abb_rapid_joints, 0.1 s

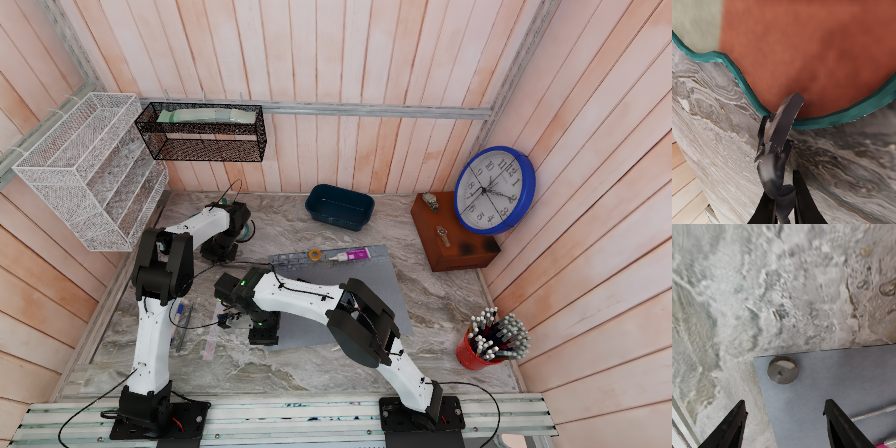R joints 64 126 103 -68 1 -25, 187 72 55, 0 -2 -100, 100 -1 0, 58. L joints -13 137 107 -68 -29 -14, 434 290 16, -1 50 -87, -2 -87 -50, 11. Camera -105 -59 853, 64 -5 -77, -3 -100 4
T_ROB_R: MoveAbsJ [63.8,126.5,103.2,-68.0,0.6,-25.4], vmax, fine, tool0;
T_ROB_R: g_MoveTo 58.2;
T_ROB_L: MoveAbsJ [-12.6,136.7,107.3,-67.7,-28.5,-13.6], vmax, fine, tool0;
T_ROB_L: g_MoveTo 11.2;

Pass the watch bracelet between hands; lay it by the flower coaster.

T_ROB_R: MoveAbsJ [64.0,126.6,103.0,-67.7,0.7,-25.3], vmax, fine, tool0;
T_ROB_R: g_MoveTo 57.9;
T_ROB_L: MoveAbsJ [-13.3,131.4,97.7,-64.8,-29.1,-14.9], vmax, fine, tool0;
T_ROB_L: g_MoveTo 6.2;
